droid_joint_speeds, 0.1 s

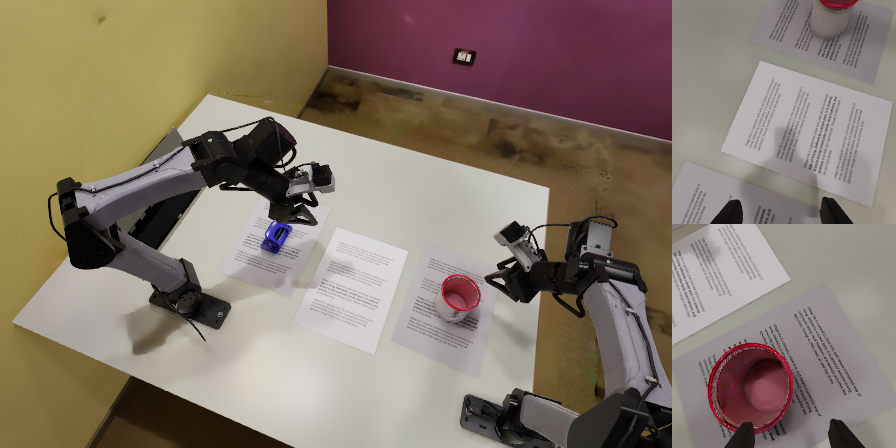R joints 4 70 60 -58 -36 -49, 252 -270 175, 24 61 -76, 87 -47 -11, 45. L joints -41 73 76 -56 20 23, 210 135 251, 21 -62 -76, -95 -32 0, 46. Camera -208 -71 916, 51 19 -84, 35 -94 1

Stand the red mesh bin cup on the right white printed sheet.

[-0.05, 0.02, 0.12, -0.15, -0.02, -0.06, 0.50, 0.00, 0.00, 0.00, 0.00, 0.00, 0.00, 0.50]
